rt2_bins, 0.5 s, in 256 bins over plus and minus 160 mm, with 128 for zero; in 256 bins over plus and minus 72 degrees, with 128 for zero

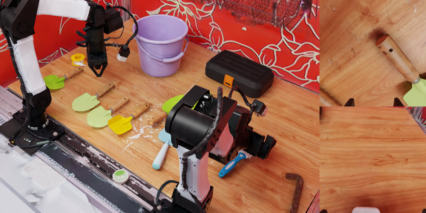R 351 -318 69, 88 -19 -44, -15 -98 13, 92. L 268 286 86, 4 10 -99, -64 -76 -11, 40. Camera -440 -563 856, 59 47 -66, 63 -78 1

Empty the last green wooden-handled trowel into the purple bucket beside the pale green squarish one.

0 128 128 128 128 128 128 0 130 86 132 131 126 105 144
